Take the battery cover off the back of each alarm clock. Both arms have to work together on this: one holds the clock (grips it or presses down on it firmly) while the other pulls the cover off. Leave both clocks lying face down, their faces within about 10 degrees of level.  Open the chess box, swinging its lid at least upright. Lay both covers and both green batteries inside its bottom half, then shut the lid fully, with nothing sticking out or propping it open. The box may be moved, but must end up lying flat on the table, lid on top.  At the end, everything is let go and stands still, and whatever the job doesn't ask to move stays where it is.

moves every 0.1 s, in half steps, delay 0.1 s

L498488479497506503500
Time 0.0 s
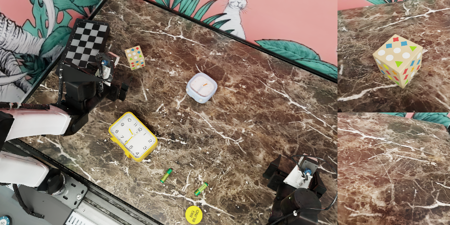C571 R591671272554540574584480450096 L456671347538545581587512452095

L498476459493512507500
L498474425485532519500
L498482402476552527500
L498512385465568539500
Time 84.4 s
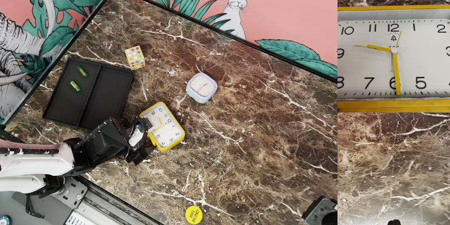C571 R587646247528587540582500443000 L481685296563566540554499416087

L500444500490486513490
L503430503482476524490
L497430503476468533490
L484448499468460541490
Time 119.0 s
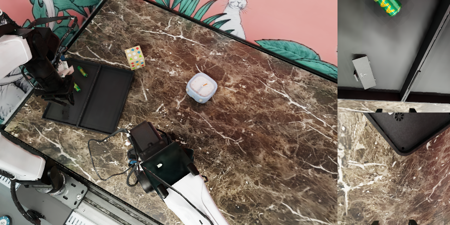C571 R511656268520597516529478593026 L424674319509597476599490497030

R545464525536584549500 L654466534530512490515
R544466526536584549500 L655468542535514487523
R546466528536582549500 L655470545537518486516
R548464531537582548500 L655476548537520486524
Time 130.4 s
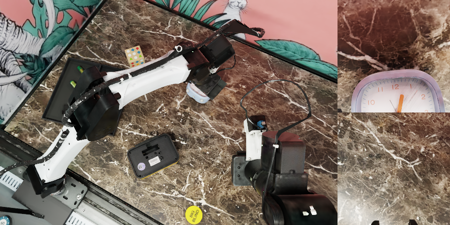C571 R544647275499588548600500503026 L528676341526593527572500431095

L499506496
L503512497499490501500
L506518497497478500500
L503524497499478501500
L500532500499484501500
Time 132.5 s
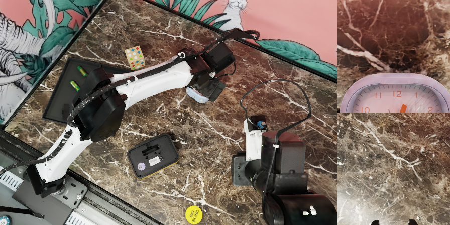C571 R544647275499587548600500503026 L528682340522593529579500439095

L500498500500500500460
L500498500500500500460
L500498500500500500460
L500498500500500500460
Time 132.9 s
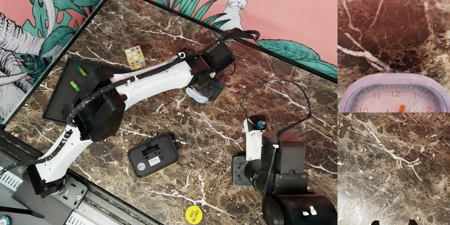C571 R544647275499587548600500503026 L528682340522593529579500439091

L500486500
L500474500
R497478506501504507500 L500446500
R492456509502506513500 L501420501
R482438519507512535516 L497388492491500486490
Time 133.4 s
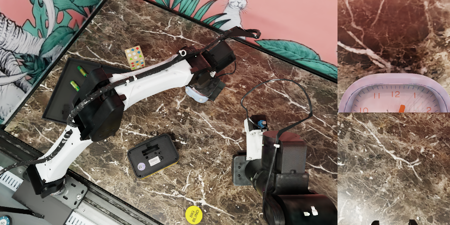C571 R544644275498587549600501503026 L527679340522593529579500439091

R472438520509518554516 L487372479480500478490
R466452517506524571522 L478372462463500466490
R459456519506524579514 L478348459454498450490
R455452523511524583521 L484332465451494435490
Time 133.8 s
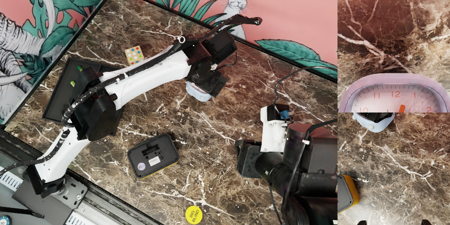C571 R543634279484581557597524493051 L526670337527595518579489440091

R452444529516524586514 L487336459448496430490
R451438533521526587521 L494354452444498428490
R451444533521526590514 L502368446443502427490
R454448536518526590521 L507372448441502426490
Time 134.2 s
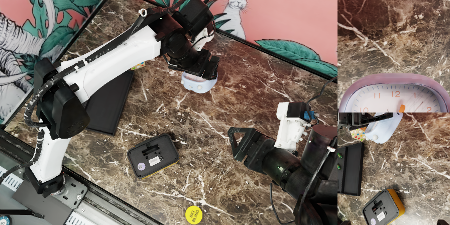C571 R538625283464565567578560483078 L521652335551586499576455453091

R458446540521526590514 L508362449441502423490
R461440546522526589508 L507346450446502418490
R461434546525526589500 L504334450447502417490
R458428551526526587500 L500324449450502417490
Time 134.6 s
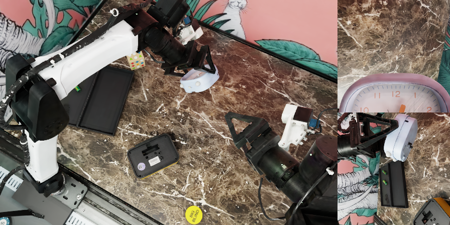C571 R533620288454543578544587478095 L520643330573566480562425478091

R452424551528526586500 L495316451453504417490
R445422564526526579500 L491318452458506423490
R446424578523528573500 L487318453465506427490
R460450572516522552500 L485332458481510442490
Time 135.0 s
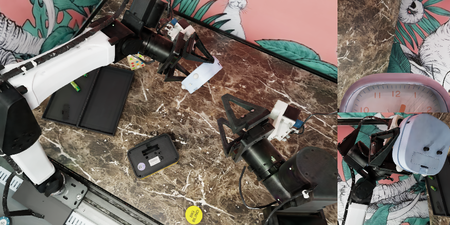C571 R523611295451516586505599485095 L519629324590535473538408505091

R477472561510518532500 L483346461494512458490
R492472545510514518500 L486374472504512467490
R490468535513510510500 L486406475507510476490
R490480524509506506500 L486426480510510482490
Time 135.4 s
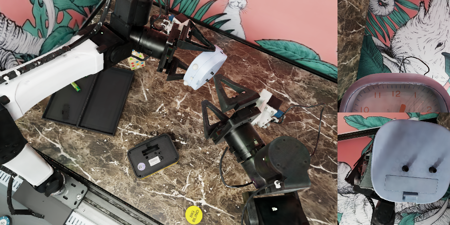C571 R518607303455505589487598488095 L518616322594518471524404515091

R493494518506504503500 L486434480511508483490
R496502513 L486436480513508484490
R496504513 L486436480513508484490
R494504511 L486442483513508484490
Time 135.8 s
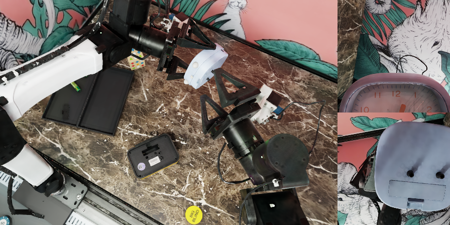C571 R518606304456504590486598489095 L518614321594517470522404515091

R494504511 L491456489510506487490
R494504509 L497476497507504493490
R497500506 L501496501
R499496501 L501506504
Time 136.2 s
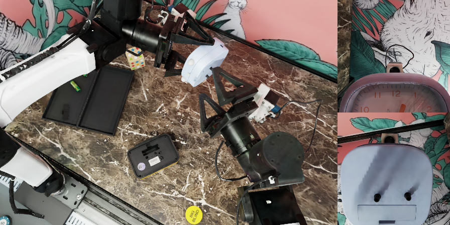C571 R518607305457503590486599490095 L517606319594512468516402510091

L501512504
L501512504
L501512504
L503512503
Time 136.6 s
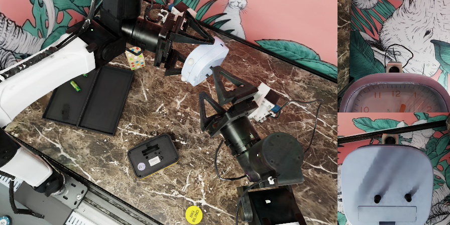C571 R518606305457502590486599491095 L516606319594512468515402509091

L503510503
L503510503
L503510503
L503510503
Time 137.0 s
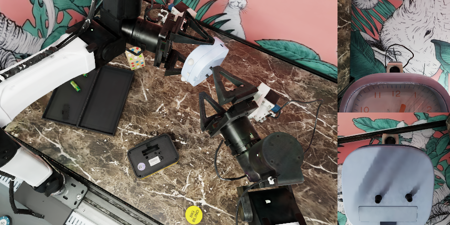C571 R518606305457502590486599491095 L516606319594512468516402509091

L501508504
L503508503
L503508503
L503506503
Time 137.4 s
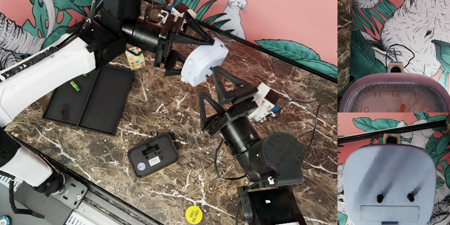C571 R518606305457502590486599491095 L517607319594513467516402509091

L501504501
hold
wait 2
R489494500500502500500
R477486503501502499500
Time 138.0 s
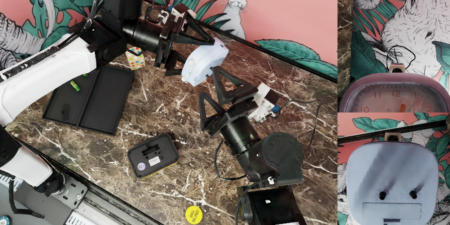C571 R517606305457502590486599491095 L517607319594513468517402510091

R473486513
R478492523
R497506531499506499500
R510514532497506497500
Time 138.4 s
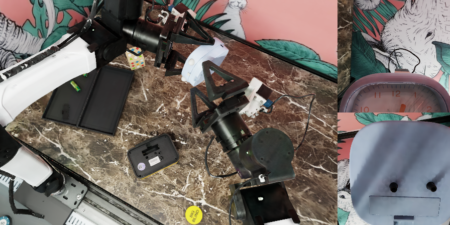C571 R512603307456500590486599493095 L517607320594513469517402509091

R520512531
R529506528
R534502525
R536502524
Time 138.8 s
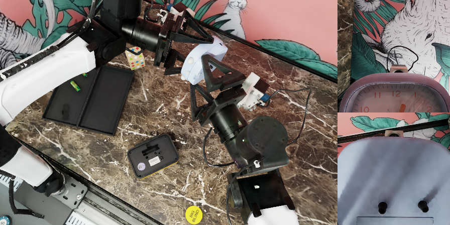C571 R514605312458502591486599491095 L516607320594513469517402509091

R528502520
R523500514
R514496508
R511494506
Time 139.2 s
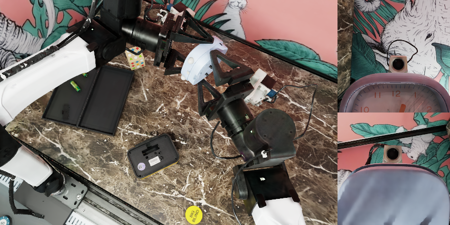C571 R517606314459503591486598490095 L516607320594513469517402509091

R509492503
R509494503
R509496503
R510496504
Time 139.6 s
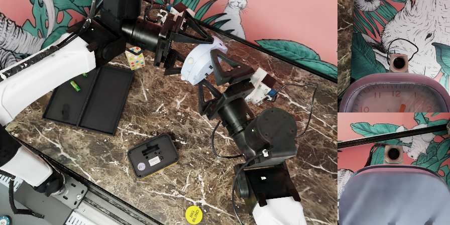C571 R517606315458503591486599490095 L516607320594513469517402510091

R509496503
R506494503
R503494500
R500494500
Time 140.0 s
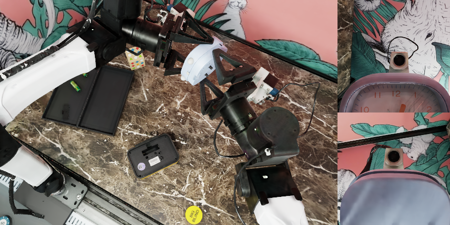C571 R518606315458503591486599491095 L516607320594513469517402510091

R500494500
R500494500
R501496501
R500496500
R500496500
R501496499
R501496499
hold
R500496500501500501460
R500496500501500501460
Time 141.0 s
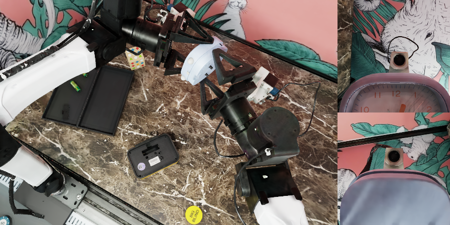C571 R518607315458503591487599491092 L516607320594513469516402509091

R501492499503500500460
R501492499503500500460
R501492499503500500460
R501494499
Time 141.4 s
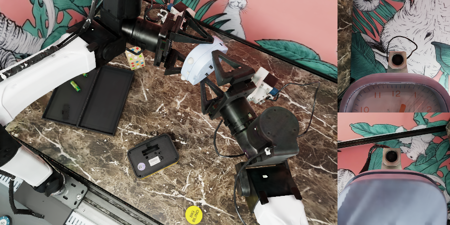C571 R518607315458503591487599490089 L516607320594512469516402509091

R501494499
R501494499
R501494499
R501494499
R500494500
R500494500
R500494500
R500494500
R500494500
R500494500
R500494500
R500494500
R500494500 L500502500499500501514
R500494500 L500500500499500501505
R500494500 L500500500499500501505
R499496499
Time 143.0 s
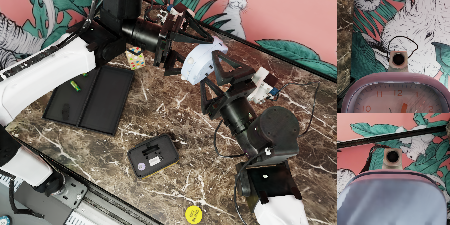C571 R518607315458503591487599490089 L516607320594513469517402510095

R499496499
R499494499
R499496499 L494498509
R499496499 L489498517
R503496494 L476498533
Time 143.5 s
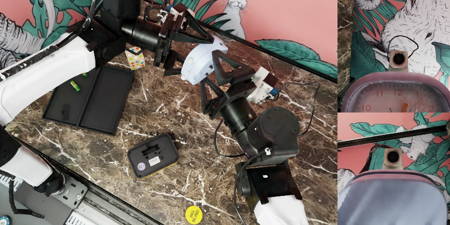C571 R518606315458503591487599491089 L516607320594513468517402510095

R507500490 L466500543
R520520469 L454502561
R533542449 L450508574
R539578426477504492490 L467512554
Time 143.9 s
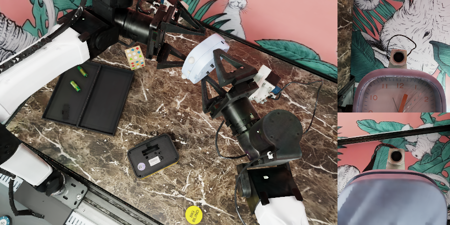C571 R520604313458498591487599496088 L511605325594513468517402511095

R535608416457504483490 L483506528
R522630418438504472490 L496500507506504494500
R519652421420504467490 L500492506507504493500
R519672426406508461490 L502492510507502493500
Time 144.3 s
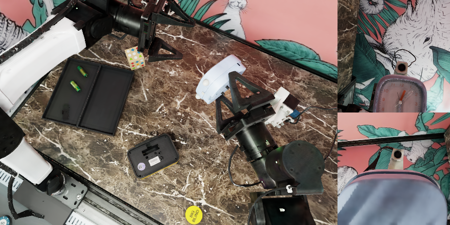C571 R526606302461504592494600493088 L507607330594514469519403514095

R523684425398510459490 L502492510507502493500
R526676422396514454490 L503494508508502494500
R526666411398514453490 L503494508507500496500
R523662402396512451490 L503494506506500497500
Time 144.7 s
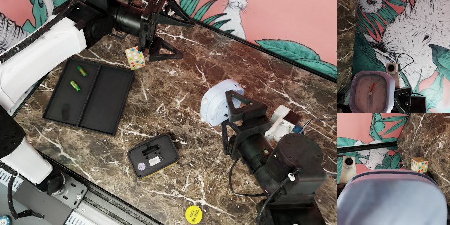C571 R529621295472543586512590459088 L508607330594513468517402512095

R526666399393512451490 L501496504
R532674394391514449490
R534674385389514447490
R538664375392514447490
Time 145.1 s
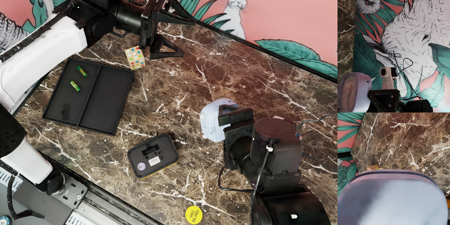C571 R530635289488574566525567430088 L508606330594512468516402510095

R541652370395514447490
R545646362399516446490
R547644358401516447490
R550640358412514453490
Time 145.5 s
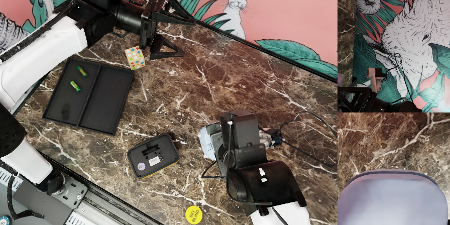C571 R532650282504591541531538413088 L508606330594512468516402510095

R551634360425512460490
R547612372442510468490
R540600385452508475490
R530588409462506479490
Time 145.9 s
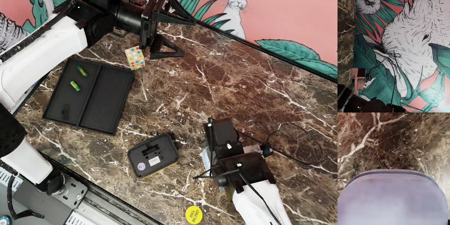C571 R535666273516596521531516406088 L508606330594512468516402510095

R526584419464504482490
R523582422464504482490
R525580421464504482490
R525570421464504482490
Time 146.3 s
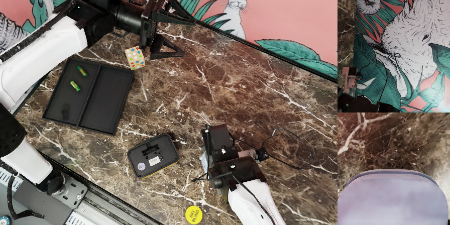C571 R536674273517596521531515406088 L508606330594512468516402510095

R525560418463504483490
R525548418463504483490
R526542413462504482490
R527538409460504483490
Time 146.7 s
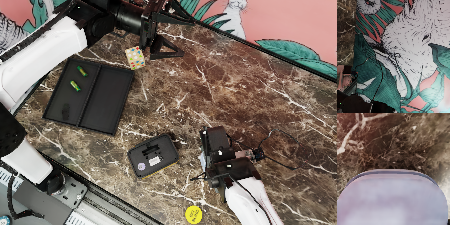C571 R536678274517596523530517406088 L508606330594513468516402510095

R527540406459502482490
R526540405459502482490
R527540404459502482490
R526532411460502483490
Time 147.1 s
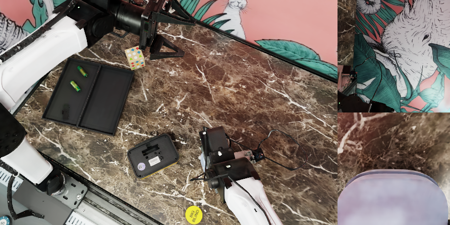C571 R536679273518596521530515406089 L508606330594513468516402510095

R522520423466502486490
R521518428467502490490
R516518435470502493490
R514516438472502495490
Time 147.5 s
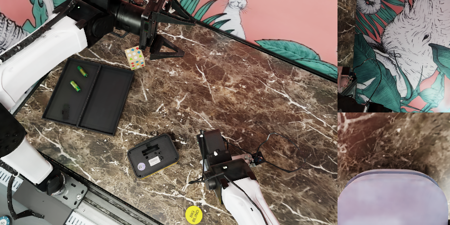C571 R537680270523596518530511405089 L508606330594513468516402510095

R512516442473502496490
R511516443473500496490
R509514448475500497490
R508514449476500499490
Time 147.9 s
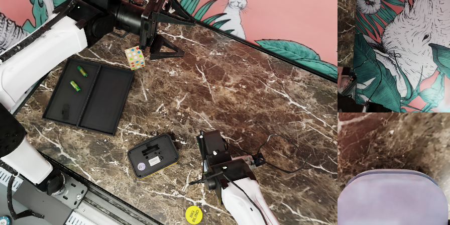C571 R538681269525596516530508405089 L508606330594513468516402510095

R505512455477500500490
R504512459480500500490
R502512460480500500490
R502512460480500500490
R502512460482500502490
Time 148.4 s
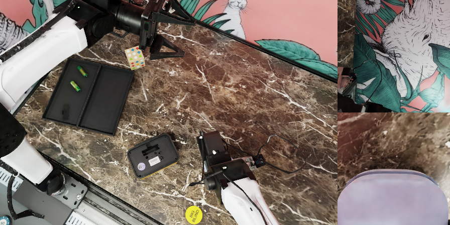C571 R539681268525596514530506405088 L508606330594513468516402510095

R501510465482500502490
R500510469484500502490
R501510470484500502490
R500508472486500503490
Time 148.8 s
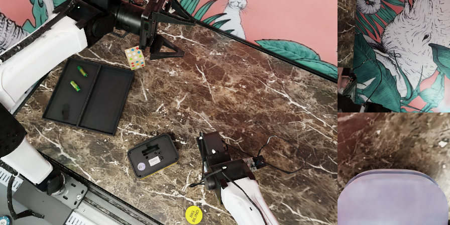C571 R539681266526596512530504405088 L508606330594513468516402510095

R500508475486500503490
R500508475486500503490
R500508475486500503490
R498506479489500503490
R498506484493500501490
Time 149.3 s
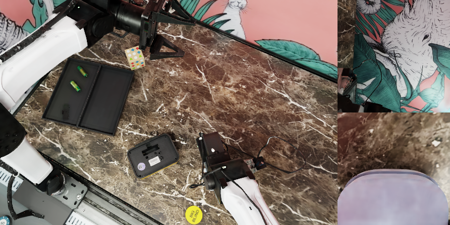C571 R539682265527596509530501405088 L508606330594513468516402510095

R497504492
R496504496
R497504497
R497502497
R499502499
R499504499
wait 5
R496502499500500503514 L507506476503502497500
